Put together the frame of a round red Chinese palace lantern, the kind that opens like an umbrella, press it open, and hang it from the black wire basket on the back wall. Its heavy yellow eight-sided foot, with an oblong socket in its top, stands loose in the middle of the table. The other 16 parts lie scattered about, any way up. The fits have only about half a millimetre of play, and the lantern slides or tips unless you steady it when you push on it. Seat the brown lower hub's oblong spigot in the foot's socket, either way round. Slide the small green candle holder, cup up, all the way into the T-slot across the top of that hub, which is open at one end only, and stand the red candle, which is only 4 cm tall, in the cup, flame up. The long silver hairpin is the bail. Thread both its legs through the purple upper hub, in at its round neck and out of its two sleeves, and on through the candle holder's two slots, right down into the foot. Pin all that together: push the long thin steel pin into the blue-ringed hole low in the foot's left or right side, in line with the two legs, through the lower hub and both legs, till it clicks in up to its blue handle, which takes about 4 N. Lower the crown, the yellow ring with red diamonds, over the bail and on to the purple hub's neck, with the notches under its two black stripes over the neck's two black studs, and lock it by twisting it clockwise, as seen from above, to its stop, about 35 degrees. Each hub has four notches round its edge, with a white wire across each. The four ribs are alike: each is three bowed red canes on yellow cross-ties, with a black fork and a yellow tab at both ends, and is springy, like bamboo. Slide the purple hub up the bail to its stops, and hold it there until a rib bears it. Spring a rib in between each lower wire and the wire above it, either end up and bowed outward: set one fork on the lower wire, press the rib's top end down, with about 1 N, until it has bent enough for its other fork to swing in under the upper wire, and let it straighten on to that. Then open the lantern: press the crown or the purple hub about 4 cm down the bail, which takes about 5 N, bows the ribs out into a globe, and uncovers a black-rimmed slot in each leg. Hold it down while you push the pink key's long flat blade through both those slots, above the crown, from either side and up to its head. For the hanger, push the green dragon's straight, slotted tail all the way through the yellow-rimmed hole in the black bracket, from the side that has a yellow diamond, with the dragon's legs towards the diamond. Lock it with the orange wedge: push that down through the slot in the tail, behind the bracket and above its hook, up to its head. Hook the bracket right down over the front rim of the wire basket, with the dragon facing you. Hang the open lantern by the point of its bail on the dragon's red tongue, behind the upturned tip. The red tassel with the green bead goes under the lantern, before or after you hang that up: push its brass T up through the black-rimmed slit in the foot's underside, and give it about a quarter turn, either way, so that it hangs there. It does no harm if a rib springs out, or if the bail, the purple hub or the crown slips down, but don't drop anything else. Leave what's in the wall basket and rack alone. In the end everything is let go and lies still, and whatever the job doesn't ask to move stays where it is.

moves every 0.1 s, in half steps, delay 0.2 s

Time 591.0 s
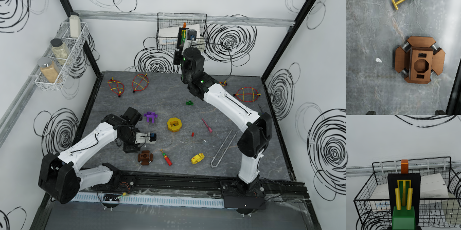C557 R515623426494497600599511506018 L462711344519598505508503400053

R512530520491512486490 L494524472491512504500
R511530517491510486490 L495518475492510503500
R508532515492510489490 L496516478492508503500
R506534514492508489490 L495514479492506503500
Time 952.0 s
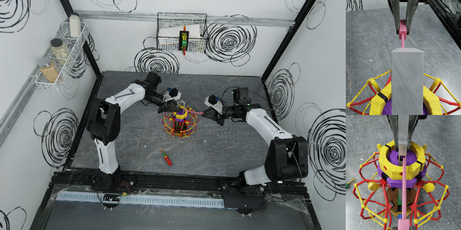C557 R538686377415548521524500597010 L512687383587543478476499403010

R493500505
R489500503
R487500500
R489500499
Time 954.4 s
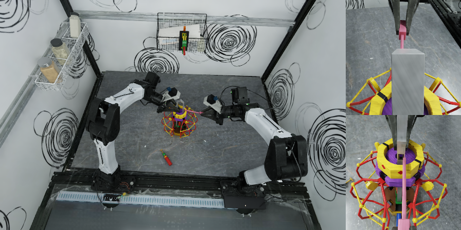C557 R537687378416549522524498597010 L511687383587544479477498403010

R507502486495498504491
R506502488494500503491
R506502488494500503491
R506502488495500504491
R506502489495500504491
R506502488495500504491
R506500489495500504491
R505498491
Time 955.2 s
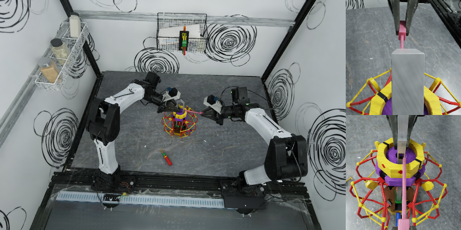C557 R537687378416549521523498597010 L512687383587544479477499403010

R502496492
R501496494
R500496496
hold
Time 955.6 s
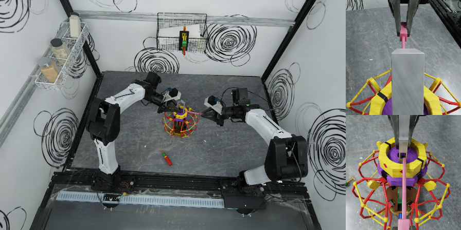C557 R537687377415548521523499597010 L512687383587544479477499403010

hold
hold
hold
hold
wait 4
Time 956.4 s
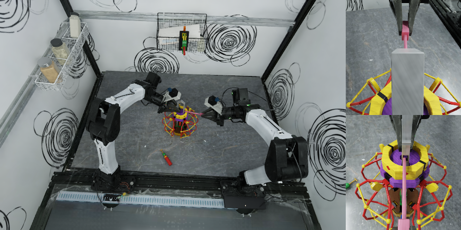C557 R537687376414548520523500597010 L512687383587543478476499403010

R501502503
R503502504
R502502505
R502500505
R500500504
R499502506
R497500505
R496500507
R496500507
R495500509
R494500508
R493500510
R493500510
R493500510
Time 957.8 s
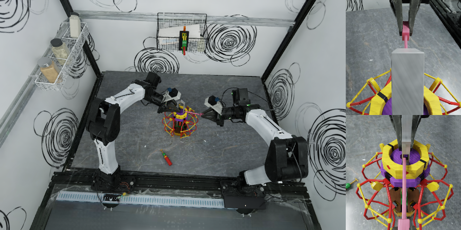C557 R537687376415548520523501597010 L512687383587543478476499403010

R494500508
R494500508
R495500506
R497500505
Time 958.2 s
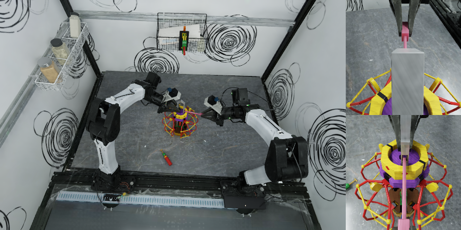C557 R537687377415548520524500597010 L512687383587543478476499403010

R500502504
R500500504
hold
hold
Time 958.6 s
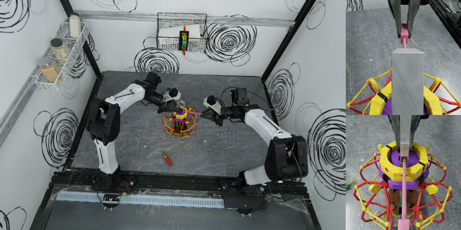C557 R536687377415548520523500597010 L512687383587543478476499403010

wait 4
R499498502
R496498503
R494498503
R491498504
R488498505
R488498505
R488498505
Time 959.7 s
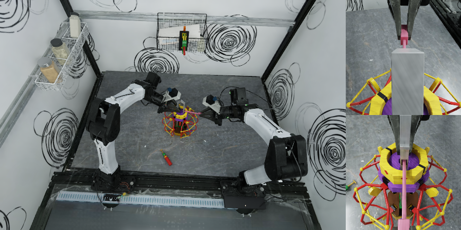C557 R535687377415548520523500597010 L512687383587543478476499403010

R488500505
R486500506
R486500506
R487500507
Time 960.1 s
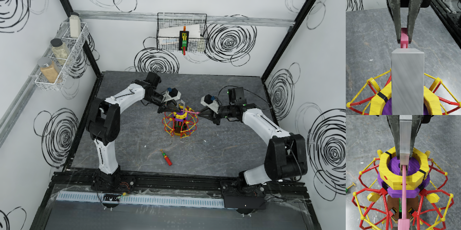C557 R533687378415548520523500597010 L512687383587543478476499403010

R488500505
R488500505
R488500505
R488500505
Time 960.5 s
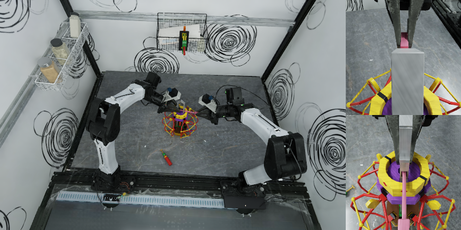C557 R531687379414548520523500597010 L512687383587543478476499403010

R488500505
R487500507
R486502506
R485502508
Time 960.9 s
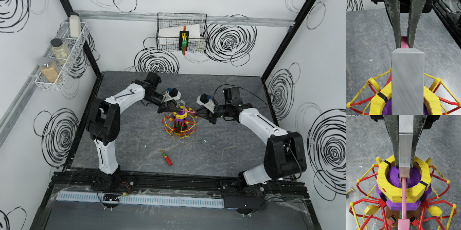C557 R529687379415548520523500597010 L512687383587543478476499403010

R484502505
R484502505
R484502505
R486502506
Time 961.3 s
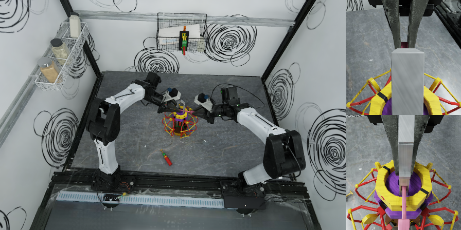C557 R526687380415548520523500597010 L512687383587543478476499403010

R486502506
R488502505
R489502503
R494502503
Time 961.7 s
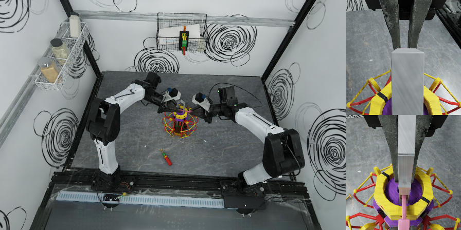C557 R524687380414548520523500597010 L512687383587543478476499403010

R496502503
hold
hold
hold
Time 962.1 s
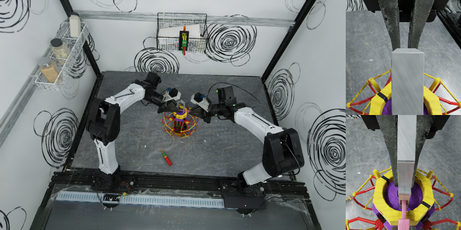C557 R523687380415548520523500597010 L512687383587543478476499403010

hold
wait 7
L502500501500500500522
L502500501500500500522
L499500502500500500518
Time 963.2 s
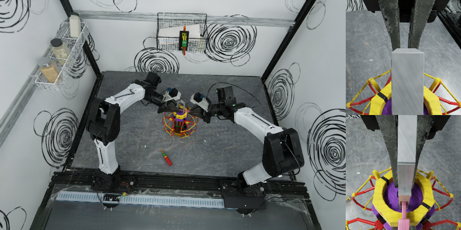C557 R523687381415548521523500597010 L512687383588543478476499403014

R502502496 L498506504
R502502496 L498506504
R502502496 L499506502
R502502496 L497506501
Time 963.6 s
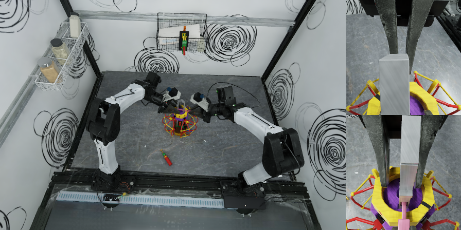C557 R523687381415548521524499597010 L512686383588542478476500403031

R502502496 L495508497495500504500
R500502496 L493502496
R500502496 L490498493
R500502496 L488494494
R500502496 L482492495
R499502497 L477488497
R499502497 L475486501
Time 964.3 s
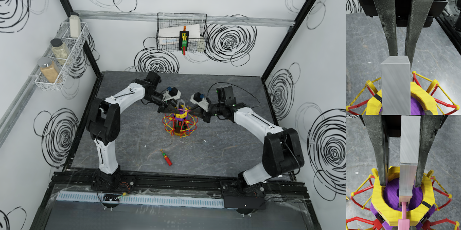C557 R523687381415548521524499597010 L512686382587543477475498403031

L473482504
L473478504
R501504498 L474476516501494498500
L477472527500488500500
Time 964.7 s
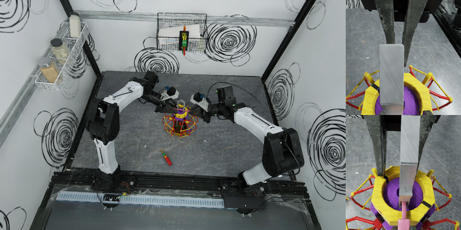C557 R523687381415548521524499597010 L508686383586544476476495403031

L475466535499474502500
R499502497 L474460538494462503500
R499502497 L471458526493452505509
L469448513494448503509
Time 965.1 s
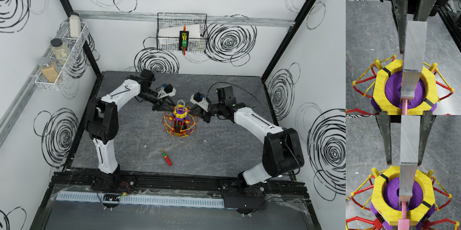C557 R523687381415548521524499597010 L504686387586548482486489402031

L472448501494446503505
L475452501494446503500
L476466499493444505500
L479472496491444504500
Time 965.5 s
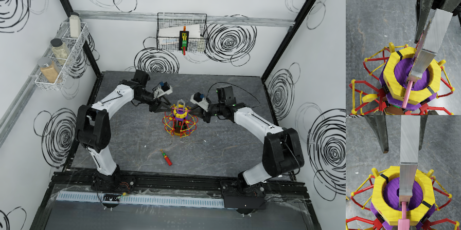C557 R523687381415548521524499597010 L499684386584554500512481402040

L480476494493442505500
L485476490494444503500
L486478488494444503500
L483480489494442503500
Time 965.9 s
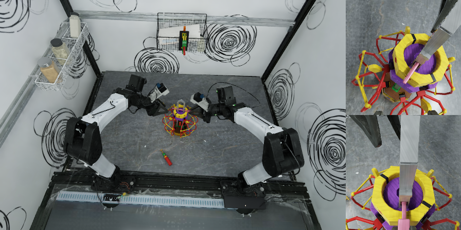C557 R523687381415548521523499597010 L495686383577562516539475412040

L484484487495442504500
L483486485495440504500
L482488482495440504500
L481490484495438502500
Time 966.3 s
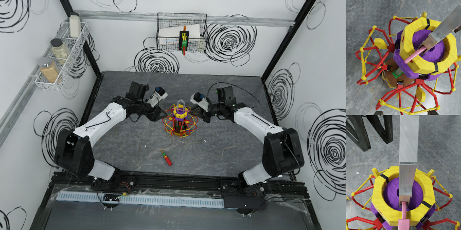C557 R523687381415548521523499597010 L493688377565570529563473427040

L481494481494438503500
L479498476492438503500
L480500474492440503500
L477502470492440503500
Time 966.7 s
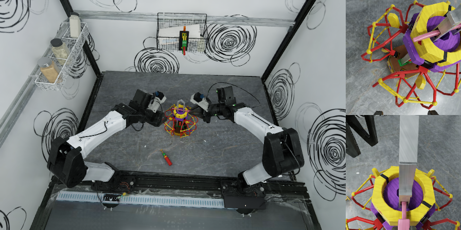C557 R523687381415548521523499597010 L491690372550577540581474447040

L480504469490440502500
L479506467490438502500
L481506468490438502500
L483506467490440502500
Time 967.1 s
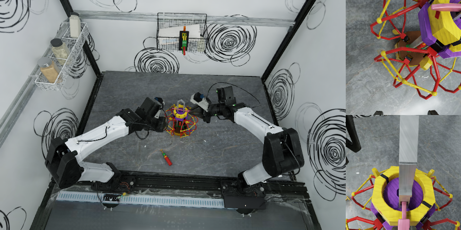C557 R523687381415548521523499597010 L490694365535583544593477471040

L488506467490440502500
L492504467491440500500
L498504465491440500500
L499508463491440500500
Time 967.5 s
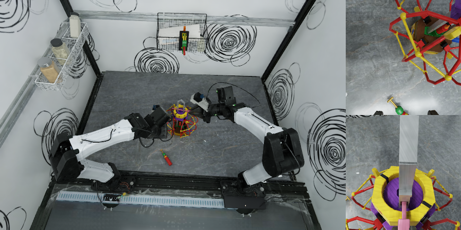C557 R523687381415548521523499597010 L490699358518589543598482496040

L504514457490442502500
L509520453490444502500
L515524449489446503500
L513526453491450504500
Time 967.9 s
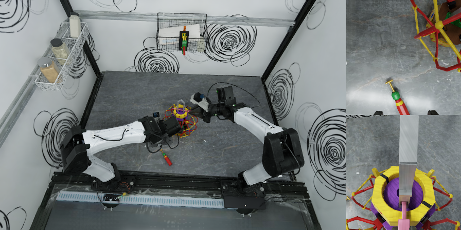C557 R523687381415548521523499597010 L492704350503592538597488521040

L510518463495458502500
L506512467496464500500
L506506471496470500500
L507506474496474500500
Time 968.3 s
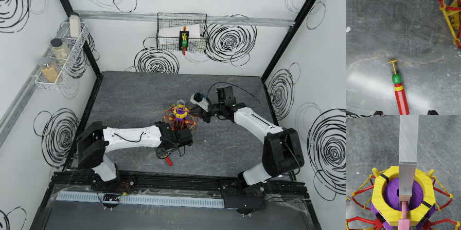C557 R523687381415548521523500597010 L494710343490594533592496540040

L506506476494478499500
L505504478494482499500
L503498481496486498500
L505498482496490498500
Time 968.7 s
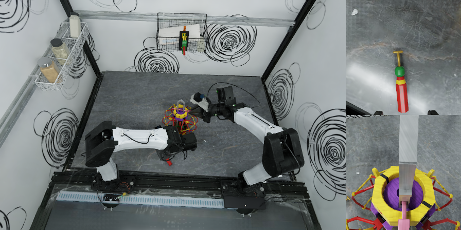C557 R523687381415548521523500597010 L495713340485594529587498549040

L505498482496492498500
L505500482496494500500
L504498484
L502496488
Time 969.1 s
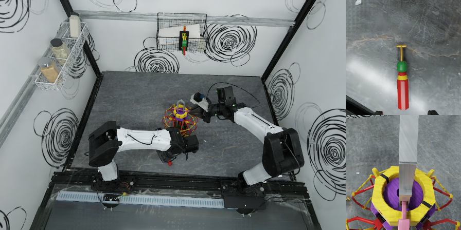C557 R523687381415548521523500597010 L496714338484595528585499552040

L500492491
L501490494
L501490494
L501490494
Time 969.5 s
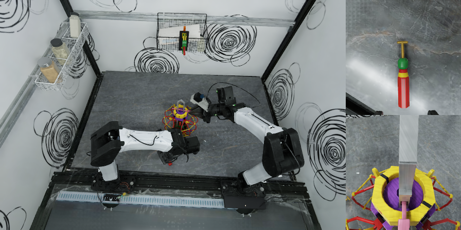C557 R523687381415548521523500597010 L497715338483595527585500553040

L498492495
L498492495
L499494497
L500494500
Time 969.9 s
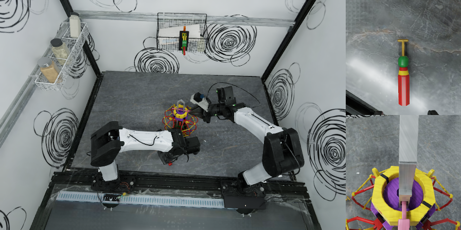C557 R523687381415548521523500597010 L497715337483595526584500553040

L500494500
L502494501
L502494501
L502496501
hold
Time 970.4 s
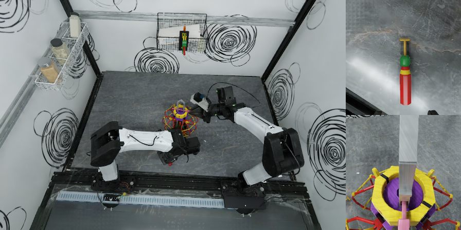C557 R523687381415548521523500597010 L496714337483595526584501554040

hold
hold
hold
R500502500500500500525
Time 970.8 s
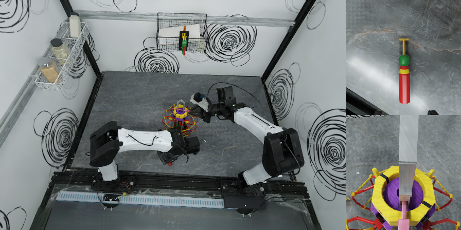C557 R523687381415548521523500597010 L497714337483595526584500554040

R500502500500500500525
R500500500500500500520
R498480504506500501500
R496472507510498503500
R498472508510498503500
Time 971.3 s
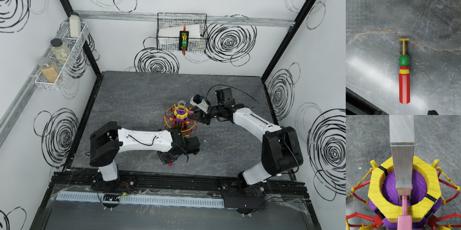C557 R523691380416551519524504597034 L497714337483595526584500554040

R504468505509498505500 L513526500504498497500
R509468500507498504500 L525552499507498495500
R513470493505496503500 L520566497508498497500
R516470490505496503500 L507576495506500505500
R517470489503494504500 L504564500506498505500
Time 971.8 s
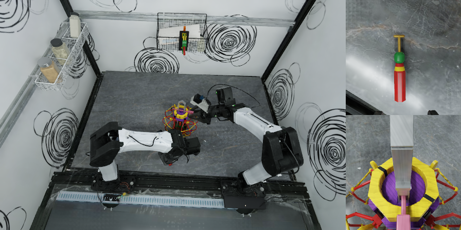C557 R524690380416551519524502597034 L499717336486595527584497554040

R515470485502494505500 L504550505505498503500
R516470486502494505540 L503546506505498503500
R517468484503494506540 L500546504505500503500
R512448511510506512524 L497548505506500505500
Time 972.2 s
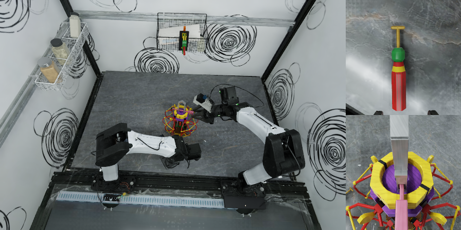C557 R528688379417552519524503597051 L500724335486595528584496554040

R507430535516518517500 L495548506505500507500
R500430538518520518500 L496540507503500506500
R501434521518528523500 L491540509503500506500
R504444502517538524500 L486540509503500506500
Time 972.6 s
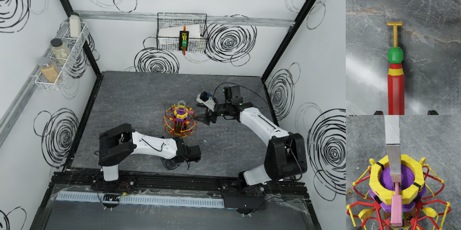C557 R529682382416547526529500596075 L501728335486595528584496554040

R505458478513542527500 L480540508503500511500
R504458471515544528500 L477538506503500513500
R500462487513534523500 L480530508503500511500
R504464493513534523500 L483524507503500511500
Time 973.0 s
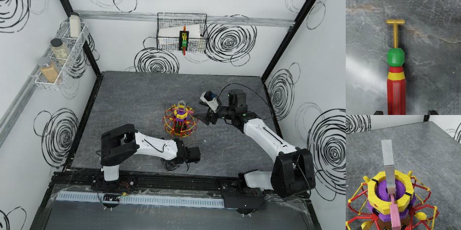C557 R530678377418537543545498589075 L500731335485595528584497554040

R505468498511534522500 L486520506503500508500
R505480494509528518500 L486520506503500508500
R502480492509518514500 L486520506503500508500
R500482496508512511500 L486520506503500508500
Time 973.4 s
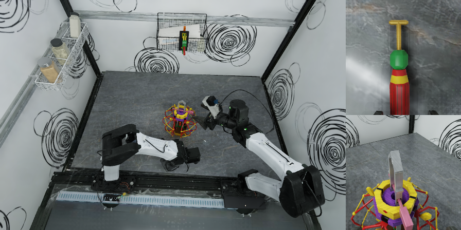C557 R530675373421529554557499582075 L499732335484595528584498554040

R497490492507508508500 L488516505503500508500
R495492488505504507500 L491510504
R497492489506504505500 L495504504
R495492488506502505500
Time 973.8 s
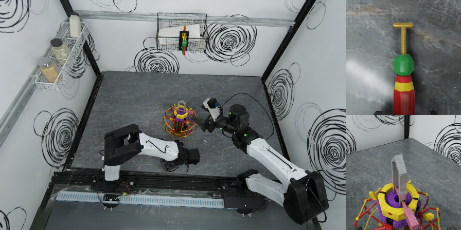C557 R530674372422526558560499580075 L498734335481594529584500554040

R494492486506500505500
R496494491506500505500
R497492496504500505500
R498492499504502505500
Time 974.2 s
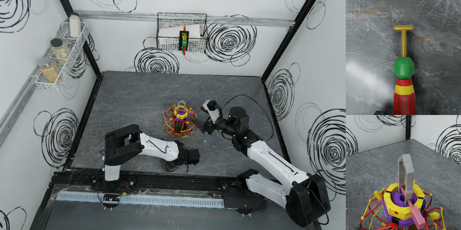C557 R529674369422525557559499581075 L498734335481594530584500554040

R497492501505502503500
R498492499505502503500
R498492499505502503500
R500492500
R499496502
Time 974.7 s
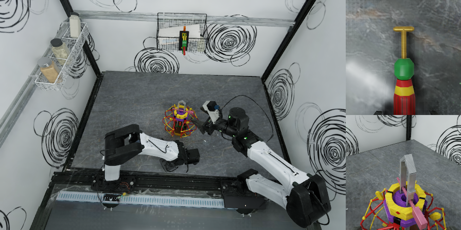C557 R529674369422524558559499581075 L498734336481594530584500554040

R499498502
R500500500
hold
hold
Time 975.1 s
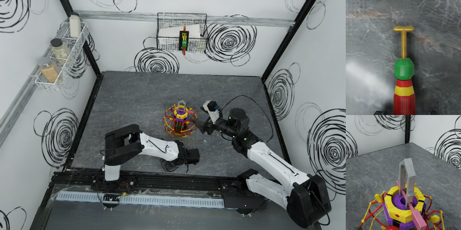C557 R529673369422522559560498580075 L498734336481594530584500554040

L500500500500500500460
L500500500500500500460
L500500500500500500482
L501500498500500500484
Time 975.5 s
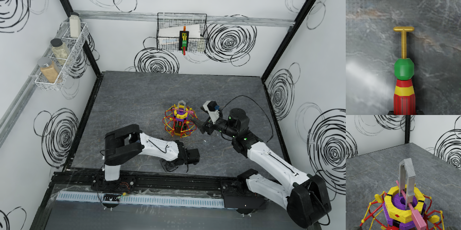C557 R529673369422522559560498580075 L498734336481594530584500554017

L500500500500500500484
L500500500500500500484
L488490498499502506490
L474482498501504512490
L492462516512510504490
L512442533523516494490
L522442536524516488490
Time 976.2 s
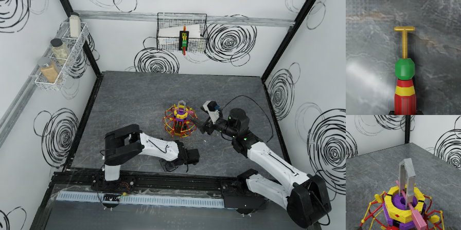C557 R529673369422522559560498580075 L496734336478593530584502554017

L521426542532522483490
L514420548538526479490
L506410553544532476490
L505404559550534474490
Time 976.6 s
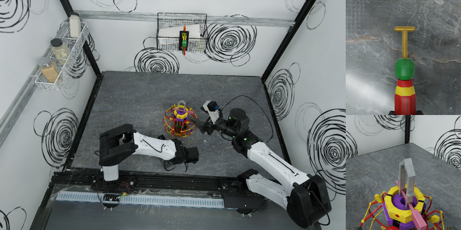C557 R529673369422522559560498580075 L497726341486589543589492546017

L510402559550534474490
L513402561551534475490
R514502516498516499500 L517402558551534475490
R529502531496534498500 L518398557552534473490
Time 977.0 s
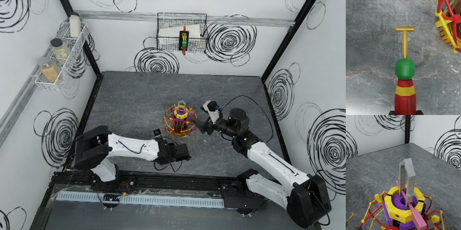C557 R529673369422522559560498580075 L495715348504580561593475527017

R521486529501548503500 L519394555551536470490
R510468521504554505500 L520390553552536469490
R491446509511558510500 L520386549552538469490
R487428507515564515500 L523384543551538468490
